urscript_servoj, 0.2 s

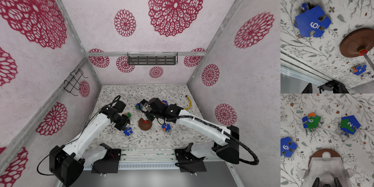R joints 53 85 76 -43 2 3, 240 11 208, 39 46 -79, 76 -65 0, 20. L joints -26 70 57 -69 23 -85, 163 152 150, -4 -40 -92, 84 -51 19, 36. Camera -56 59 799, 64 0 -77, 0 -100 0
servoj([0.9185, 1.4829, 1.3189, -0.7481, 0.0298, 0.0564]) # right
rq_move(201) # right
servoj([-0.4578, 1.2243, 1.0005, -1.2039, 0.3948, -1.4834]) # left
rq_move(157) # left

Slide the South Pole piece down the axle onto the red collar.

servoj([0.9208, 1.4691, 1.2894, -0.7178, 0.0297, 0.0566]) # right
rq_move(255) # right
rq_move(156) # left
